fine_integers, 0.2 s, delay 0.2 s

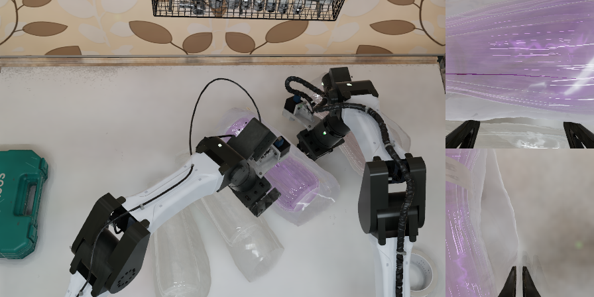R 466 -185 30, -6 43 -90, 57 -73 -38, 7. L 375 -73 66, 21 -30 -93, -79 -62 2, 95. Camera -121 -5 1137, 48 0 -88, -1 -100 0
46635,-18482,3024,-25721,-8317,-1083,741,37495,-7308,6600,26320,-12712,4813,9460

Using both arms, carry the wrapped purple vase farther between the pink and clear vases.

45416,-17474,3071,-24731,-7743,-221,784,38059,-7884,6251,26393,-12647,5074,9460
